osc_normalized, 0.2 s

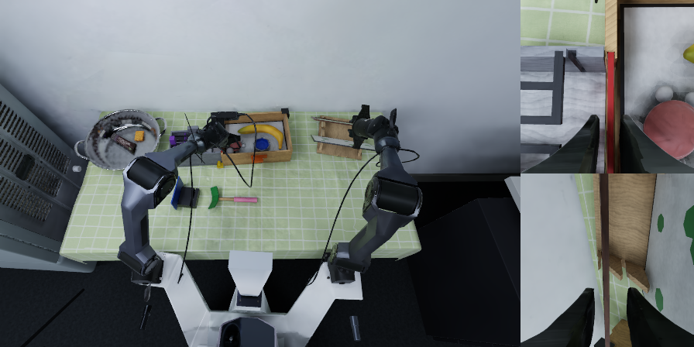R 445 -372 168, 64 5 -77, -76 14 -63, 21. L 438 97 82, 46 4 -89, 8 -100 -1, 14. Camera -142 -29 938, 46 -2 -89, 0 -100 2

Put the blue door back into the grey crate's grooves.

[0.000, 0.000, 0.000, 0.000, 0.000, 0.000, 0.59, -0.008, 0.004, 0.091, 0.000, 0.000, 0.000, 0.72]
